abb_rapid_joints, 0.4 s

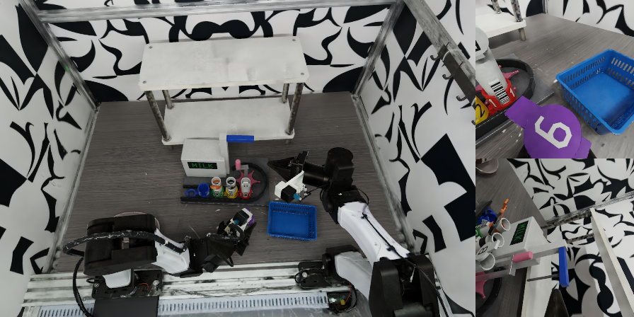R joints 5 58 25 20 -59 -81, 261 -134 241, 42 90 -12, 36 -4 93, 0. L joints -82 103 26 53 -35 -14, 152 -65 77, 68 -65 -33, -70 -72 -1, 33. Camera -144 -34 933, 53 -1 -85, -5 -100 -2
T_ROB_R: MoveAbsJ [4.9,58.2,25.4,19.9,-59.0,-80.8], vmax, fine, tool0;
T_ROB_R: g_MoveTo 0.0;
T_ROB_L: MoveAbsJ [-82.0,103.1,26.3,53.0,-34.8,-13.9], vmax, fine, tool0;
T_ROB_L: g_MoveTo 32.7;

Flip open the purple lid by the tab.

T_ROB_L: MoveAbsJ [-87.3,84.5,12.1,72.0,-35.9,28.6], vmax, fine, tool0;
T_ROB_L: g_MoveTo 18.2;
